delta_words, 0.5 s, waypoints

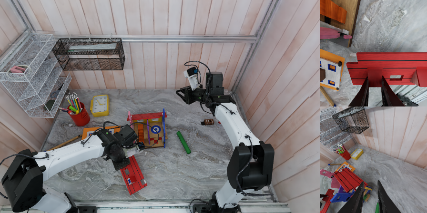R 96 589 576, -67 42 61, 74 26 62, 27. L -171 790 321, 4 99 10, 47 8 -88, 26. Camera 877, 0 77 64, 100 0 0

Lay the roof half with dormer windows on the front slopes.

R up 1 tipaway 0 close 1 L left 20 up 25 near 15 tipaway 10 ccw 26 tipright 5 close 11
